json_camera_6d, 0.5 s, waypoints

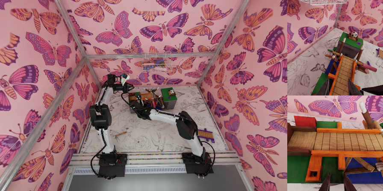R -27 71 894, -6 -33 94, 99 -17 0, 21. L -93 -74 877, 91 -6 42, 38 53 -76, 29. Camera 886, -1 -64 -77
{"right": {"position": [-0.027, 0.071, 0.894], "rotation": [-0.157, -0.928, -0.339, 0.986, -0.167, 0.001], "gripper": 0.021}, "left": {"position": [-0.093, -0.074, 0.877], "rotation": [0.172, -0.847, -0.503, 0.383, 0.528, -0.758], "gripper": 0.029}}

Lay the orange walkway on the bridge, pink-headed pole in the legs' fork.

{"right": {"position": [-0.021, 0.063, 0.874], "rotation": [-0.129, -0.929, -0.347, 0.990, -0.142, 0.012], "gripper": 0.021}, "left": {"position": [-0.093, -0.074, 0.877], "rotation": [0.171, -0.847, -0.504, 0.383, 0.528, -0.758], "gripper": 0.030}}
